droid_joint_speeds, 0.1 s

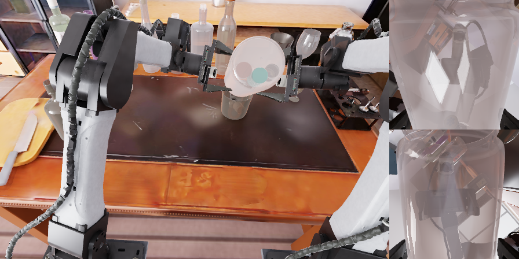R joints -11 112 82 -39 -79 62, 421 -140 209, 25 95 -17, -66 3 -75, 92. L joints -15 126 94 -4 80 -94, 436 -58 206, -12 -99 -10, 63 -16 76, 93. Camera -86 28 531, 68 2 -74, 5 -100 2

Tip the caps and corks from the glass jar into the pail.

[0.00, 0.14, 0.27, -0.17, -0.01, 0.21, 0.05, 0.01, 0.11, 0.25, -0.19, 0.00, -0.19, 0.15]
